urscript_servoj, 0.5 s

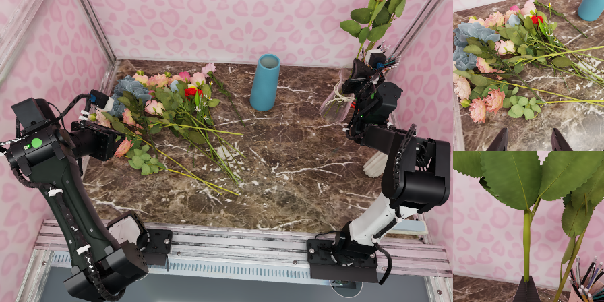R joints -7 103 54 55 -14 -3, 515 -325 259, 99 13 10, 12 -99 6, 0. L joints 36 55 71 -78 36 47, 210 333 278, 65 -25 -72, -34 -94 1, 41. Camera -122 28 871, 46 3 -89, 6 -100 0
servoj([-0.1205, 1.7902, 0.9372, 0.9593, -0.2529, -0.0555]) # right
rq_move(255) # right
servoj([0.6329, 0.9675, 1.2401, -1.3569, 0.6230, 0.8129]) # left
rq_move(141) # left

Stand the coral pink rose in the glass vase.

servoj([-0.1204, 1.7902, 0.9372, 0.9594, -0.2529, -0.0566]) # right
rq_move(166) # right
rq_move(142) # left
